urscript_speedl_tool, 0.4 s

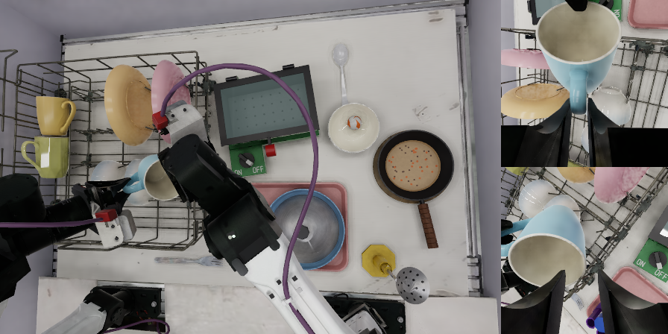R -235 583 43, -69 61 39, 70 44 55, 34. L -348 571 13, 58 72 39, 10 41 -91, 14. Camera 876, -19 98 8, 98 19 0

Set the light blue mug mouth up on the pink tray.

speedl(in_tool([-0.002, 0.003, 0.027, 0.00, 0.00, 0.00]), a=5) # right
rq_move(159) # right
speedl(in_tool([0.000, 0.000, 0.000, 0.00, 0.00, 0.00]), a=5) # left
rq_move(255) # left
